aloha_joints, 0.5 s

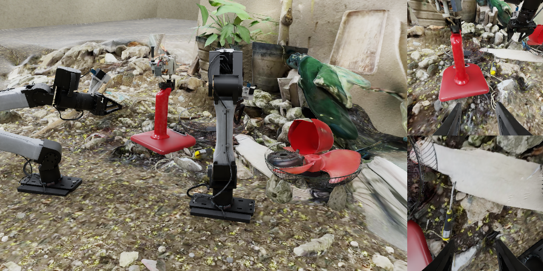R joints 9 91 85 -77 11 52, 306 -285 178, 15 -18 -97, -70 -71 2, 56. L joints -59 27 33 -25 -16 -7, 168 113 251, 71 -63 -31, -66 -75 2, 46. Camera -841 -418 622, 89 19 -41, 21 -98 0
[-1.026, 0.470, 0.573, -0.433, -0.277, -0.115, 0.49, 0.159, 1.594, 1.484, -1.343, 0.199, 0.914, 0.59]

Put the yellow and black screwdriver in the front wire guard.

[-1.026, 0.470, 0.573, -0.433, -0.277, -0.115, 0.49, 0.255, 1.720, 1.433, -1.212, 0.051, 1.155, 0.60]
